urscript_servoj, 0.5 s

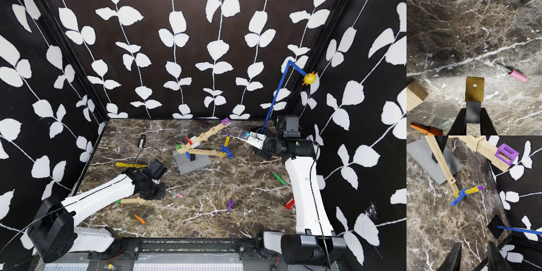R joints -3 74 85 -60 -21 -71, 333 -260 298, 62 33 -71, 78 -36 51, 31. L joints -38 78 50 -50 0 -38, 205 146 71, 15 -12 -98, 0 -99 12, 16. Camera -118 -48 892, 64 -1 -77, 0 -100 1
servoj([-0.0577, 1.2992, 1.4858, -1.0533, -0.3706, -1.2345]) # right
rq_move(169) # right
servoj([-0.6717, 1.3656, 0.8710, -0.8775, -0.0044, -0.6661]) # left
rq_move(213) # left

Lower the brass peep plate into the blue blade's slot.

servoj([0.0785, 1.1123, 1.2949, -1.3362, -0.5433, -1.8745]) # right
rq_move(172) # right
servoj([-0.7721, 1.5630, 1.3046, -1.0693, 0.5167, -0.3382]) # left
rq_move(255) # left
